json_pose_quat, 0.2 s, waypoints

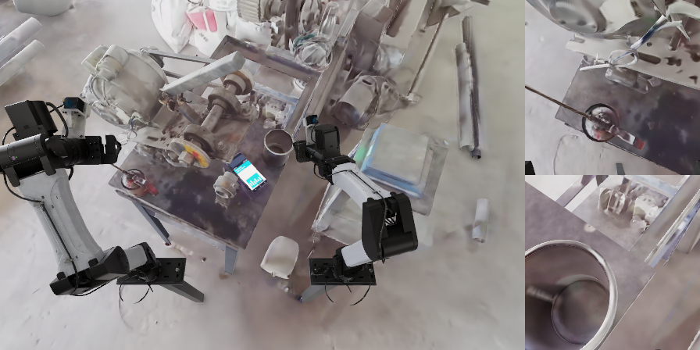R 402 -183 145, 72 32 -61, 27 -95 -17, 44. L 238 368 366, 63 -1 -78, 0 -100 1, 95. Camera -171 -41 978, 48 -1 -88, 0 -100 1
{"right": {"position": [0.402, -0.183, 0.145], "rotation": [0.137, -0.894, -0.088, -0.418], "gripper": 0.044}, "left": {"position": [0.238, 0.368, 0.366], "rotation": [0.004, 0.943, 0.003, 0.333], "gripper": 0.095}}

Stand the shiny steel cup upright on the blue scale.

{"right": {"position": [0.408, -0.182, 0.144], "rotation": [0.137, -0.891, -0.087, -0.423], "gripper": 0.045}}
